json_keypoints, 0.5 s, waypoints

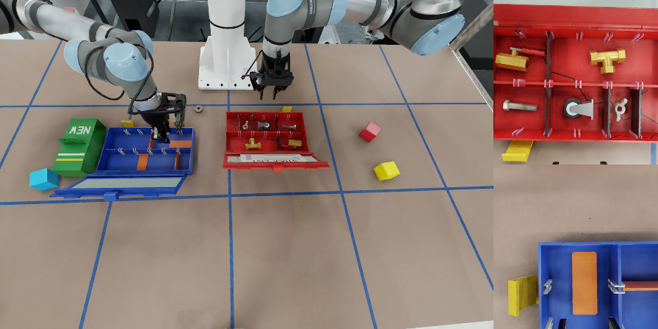R 391 -221 69, -1 0 -100, 100 -2 -1, 44. L 278 138 141, 0 1 -100, -2 -100 -1, 43. Camera 803 7 704, -41 7 -91, 5 100 5
{"right": {"points": [391.6, -220.5, 188.8, 359.1, -220.2, 69.0, 422.6, -221.7, 68.6]}, "left": {"points": [277.4, 137.3, 260.7, 277.2, 106.5, 140.5, 278.5, 169.3, 140.9]}}

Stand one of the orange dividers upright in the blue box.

{"right": {"points": [391.1, -209.4, 135.5, 358.8, -209.1, 15.7, 421.9, -210.7, 15.3]}, "left": {"points": [277.5, 137.3, 260.7, 277.4, 106.5, 140.5, 278.6, 169.2, 140.9]}}
